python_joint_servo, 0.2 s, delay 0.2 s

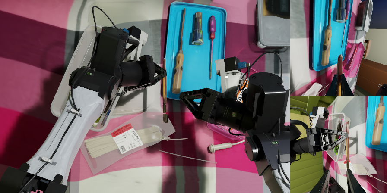R joints 8 80 55 -26 -44 37, 329 -68 181, 37 75 -55, -3 -58 -81, 32. L joints -17 110 78 -26 42 -39, 400 -10 115, 17 -76 -63, 8 -63 77, 8. Camera 227 27 861, 15 0 -99, 2 -100 0
right.servo_j([0.136, 1.393, 0.968, -0.445, -0.768, 0.652])
right.gripper.move(0.032)
left.servo_j([-0.297, 1.917, 1.356, -0.459, 0.733, -0.673])
left.gripper.move(0.008)

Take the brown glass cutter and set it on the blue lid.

left.servo_j([-0.302, 1.843, 1.359, -0.438, 0.766, -0.697])
left.gripper.move(0.000)
